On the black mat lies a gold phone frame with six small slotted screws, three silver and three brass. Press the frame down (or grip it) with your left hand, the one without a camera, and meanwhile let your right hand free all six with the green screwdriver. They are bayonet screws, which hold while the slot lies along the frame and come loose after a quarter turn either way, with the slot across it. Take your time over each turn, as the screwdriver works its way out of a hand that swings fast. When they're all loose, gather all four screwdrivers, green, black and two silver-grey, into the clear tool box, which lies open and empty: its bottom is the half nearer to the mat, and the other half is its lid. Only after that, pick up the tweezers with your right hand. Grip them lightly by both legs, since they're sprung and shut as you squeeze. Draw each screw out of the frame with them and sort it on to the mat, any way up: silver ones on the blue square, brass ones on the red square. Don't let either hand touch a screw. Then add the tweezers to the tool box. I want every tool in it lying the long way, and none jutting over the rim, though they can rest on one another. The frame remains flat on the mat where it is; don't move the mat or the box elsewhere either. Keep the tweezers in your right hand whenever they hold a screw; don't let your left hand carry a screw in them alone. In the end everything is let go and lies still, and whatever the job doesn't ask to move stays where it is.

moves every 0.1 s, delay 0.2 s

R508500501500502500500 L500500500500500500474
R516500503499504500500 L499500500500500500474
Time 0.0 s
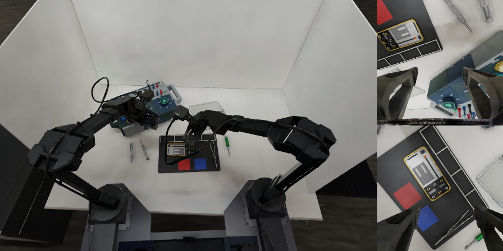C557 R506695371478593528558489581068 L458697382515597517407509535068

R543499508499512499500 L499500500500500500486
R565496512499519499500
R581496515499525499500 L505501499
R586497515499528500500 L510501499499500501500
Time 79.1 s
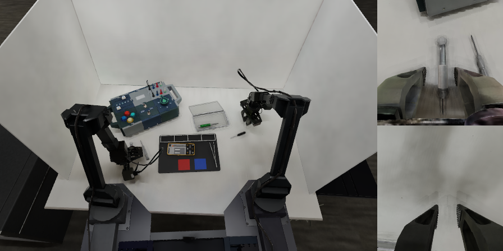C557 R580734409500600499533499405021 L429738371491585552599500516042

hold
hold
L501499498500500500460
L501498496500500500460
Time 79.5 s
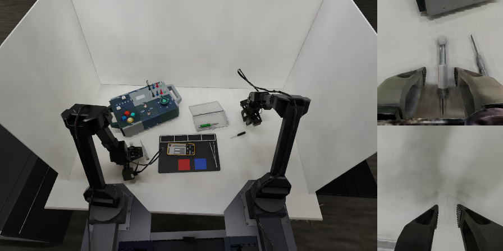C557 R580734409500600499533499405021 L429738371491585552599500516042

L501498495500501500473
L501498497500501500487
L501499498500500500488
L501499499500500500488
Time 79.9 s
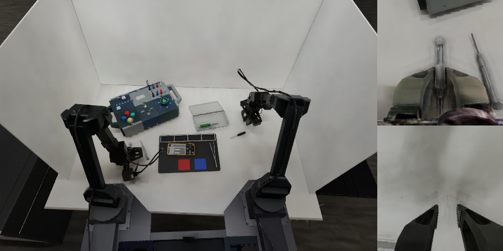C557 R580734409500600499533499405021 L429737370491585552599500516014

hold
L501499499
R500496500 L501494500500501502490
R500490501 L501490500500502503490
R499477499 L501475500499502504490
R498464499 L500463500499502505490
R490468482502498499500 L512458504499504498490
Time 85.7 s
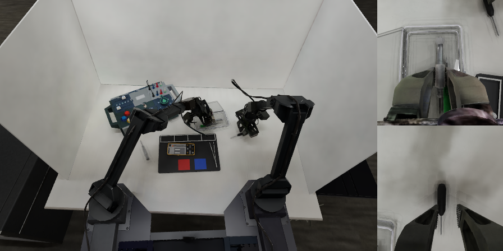C557 R573734393500600499538499407021 L537732413551585511517503401014

L496514496
L496511497
L497507498
L498504499
L498505498
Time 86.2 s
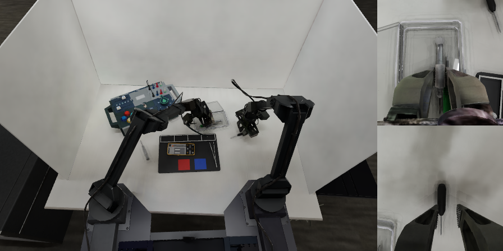C557 R573734393500600499538499407021 L536734413551586510517502401014

L498504498
hold
hold
hold
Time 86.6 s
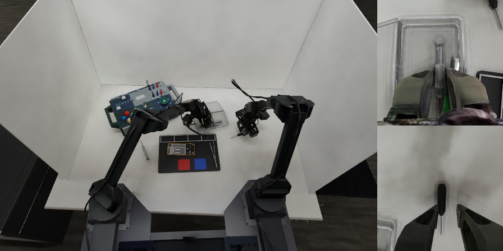C557 R573734393500600499538499407021 L536735413550586510517501402014

hold
L500499500501500500514
L501499500501500500508
L501498501500500500505
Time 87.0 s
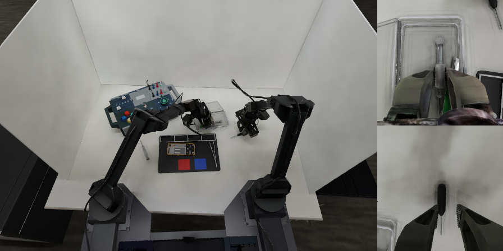C557 R573734393500600499538499407021 L536736412550586510517501402015

L501498500
L501498501
L501498501
L501498501
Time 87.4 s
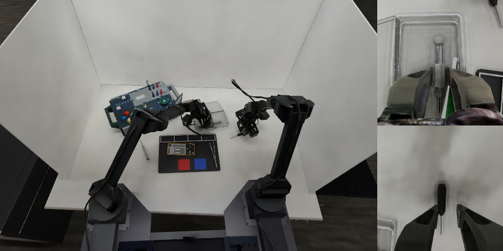C557 R573734393500600499538499407021 L535736412550586509517501401022

L501493501
L501488501
L501467502
L501447502501499499500
L484447495497489495500
L465459485492479492500
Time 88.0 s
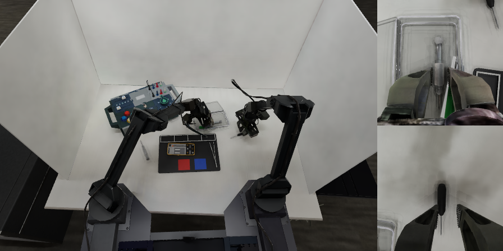C557 R573734393500600499538499407021 L535732412549587509517500402022

L442476478490466491500
L428488473489457491500
L422495469491452493500
L421499467492451496500
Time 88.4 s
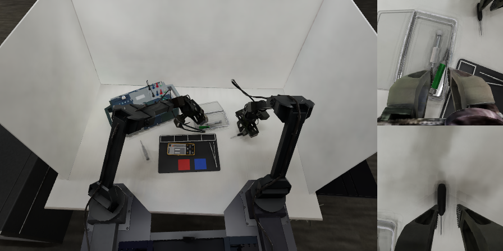C557 R573734393500600499538499407021 L522720406553583515543489411022

L420500466495451500500
L419501464497452502500
L417503463499454506500
L419505463499456508500
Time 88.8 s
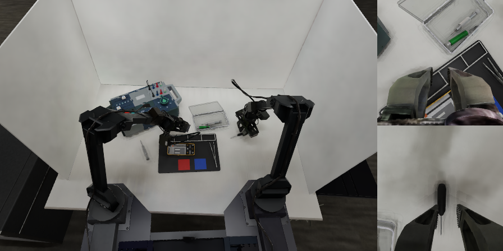C557 R573734393500600499538499407021 L495718394542582539585480451022

L446506472498471507500
L444507470497471508500
L433507465496464510500
L430515465496464513500
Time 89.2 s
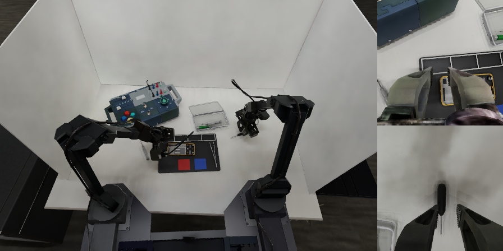C557 R573734393500600499538499407021 L471717384515584552599486495022

L437523467496467513500
L460535476496480509500
L479543484496492506500
L491537489496500504500
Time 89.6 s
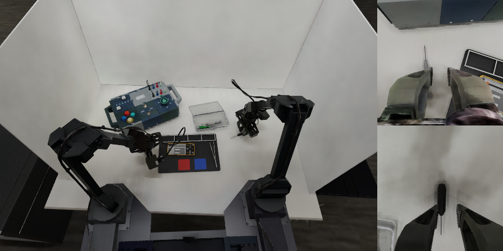C557 R573734393500600499538499407021 L451721375484585550593495537022

L494527490496502503500
L495516491497502503500
L495510492497501503500
L494508492497501503500
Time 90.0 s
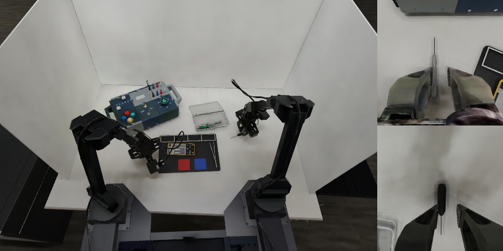C557 R573734393500600499538499407021 L448730373481585548591497542022

L495507493498501502500
L495507492498501502500
L494507492497501502500
L495506493497500502500
